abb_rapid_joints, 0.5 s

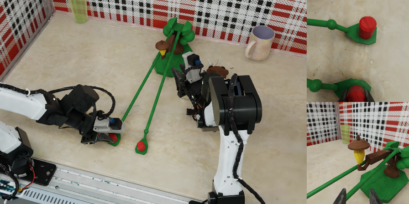R joints 19 110 37 73 -28 0, 410 -78 145, 68 73 -1, 73 -68 0, 30. L joints -46 69 20 -2 15 37, 165 74 30, 24 -61 -75, -97 -11 -22, 24. Camera -397 -216 952, 62 17 -77, 27 -96 0
T_ROB_R: MoveAbsJ [19.4,110.1,37.2,72.8,-27.6,0.2], vmax, fine, tool0;
T_ROB_R: g_MoveTo 30.2;
T_ROB_L: MoveAbsJ [-45.7,69.4,20.5,-2.1,14.9,36.9], vmax, fine, tool0;
T_ROB_L: g_MoveTo 23.7;

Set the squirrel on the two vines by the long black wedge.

T_ROB_R: MoveAbsJ [18.4,91.9,37.8,39.7,-21.7,-1.0], vmax, fine, tool0;
T_ROB_R: g_MoveTo 53.2;
T_ROB_L: MoveAbsJ [-44.9,65.6,21.0,-7.1,14.9,37.2], vmax, fine, tool0;
T_ROB_L: g_MoveTo 43.5;
